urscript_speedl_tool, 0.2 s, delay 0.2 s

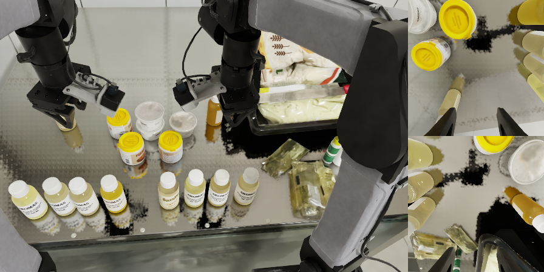R 82 426 420, 4 100 5, -24 -4 97, 48. L -232 426 398, -1 100 5, -24 5 -97, 47. Camera 580, 5 77 64, 100 -6 0

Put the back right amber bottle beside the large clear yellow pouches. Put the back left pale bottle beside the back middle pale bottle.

speedl(in_tool([-0.002, 0.100, 0.007, -0.03, -0.02, -0.14]), a=5) # right
rq_move(122) # right
speedl(in_tool([-0.088, -0.075, 0.007, 0.01, 0.00, -0.16]), a=5) # left
rq_move(122) # left
